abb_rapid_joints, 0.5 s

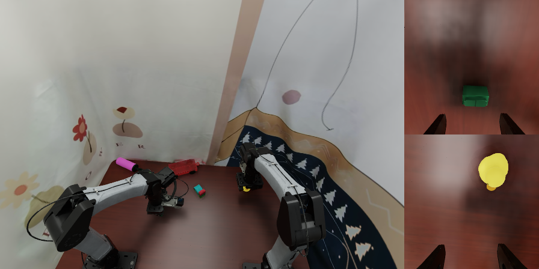R joints 15 99 80 -72 0 6, 299 -233 118, -2 -1 -100, 15 -99 0, 55. L joints -37 91 56 -56 0 51, 206 156 54, -1 1 -100, -100 -5 1, 55. Camera -94 -54 865, 69 5 -72, 7 -100 1
T_ROB_R: MoveAbsJ [14.7,99.1,80.3,-72.2,0.1,6.0], vmax, fine, tool0;
T_ROB_R: g_MoveTo 55.2;
T_ROB_L: MoveAbsJ [-36.5,90.9,56.4,-56.2,0.2,50.8], vmax, fine, tool0;
T_ROB_L: g_MoveTo 55.4;

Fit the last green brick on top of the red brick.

T_ROB_R: g_MoveTo 55.6;
T_ROB_L: MoveAbsJ [-37.0,92.4,53.0,-51.3,-0.3,53.8], vmax, fine, tool0;
T_ROB_L: g_MoveTo 55.9;
